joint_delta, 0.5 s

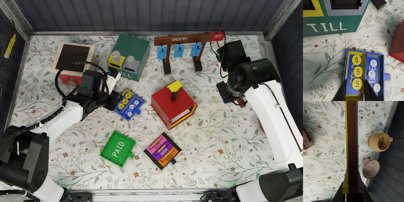R joints 13 93 96 -80 21 -7, 331 -283 240, 28 -29 -91, 27 -89 37, 18. L joints -18 101 58 -10 17 3, 394 127 72, 45 -45 -77, -51 -84 20, 24. Camera 1 2 928, 40 -1 -92, -1 -100 1

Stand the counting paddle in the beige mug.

R380547539470547238482 L485578584415422614499
